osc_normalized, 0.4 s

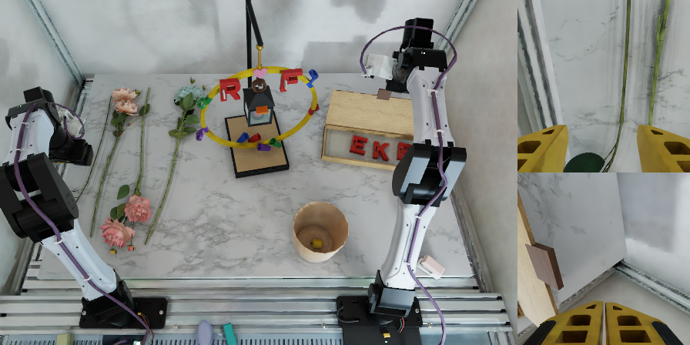R 569 -392 211, 60 -17 -78, 75 -20 63, 0. L 375 474 93, 16 9 -98, -6 -99 -10, 43. Camera -158 -9 950, 50 -1 -87, -1 -100 1

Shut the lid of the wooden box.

[-0.002, 0.000, 0.003, -0.005, -0.003, 0.000, 1.00, 0.000, 0.003, -0.003, -0.003, 0.000, 0.003, 0.08]
